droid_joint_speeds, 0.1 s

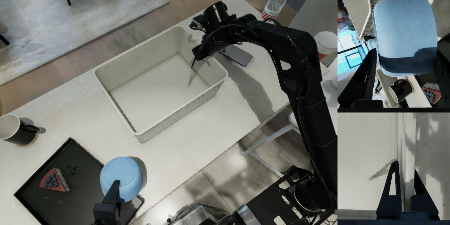R joints -1 141 -120 33 4 -3, 573 -331 109, 49 7 -87, 7 -100 -5, 8. L joints -38 92 -11 -54 2 93, 276 133 179, 67 -51 -53, -42 33 -85, 64. Camera 193 34 724, 34 -21 -92, -52 -85 0

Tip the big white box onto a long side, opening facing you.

[0.02, 0.00, -0.02, 0.01, -0.03, 0.06, 1.00, 0.00, 0.00, 0.00, 0.00, 0.00, 0.00, 0.43]
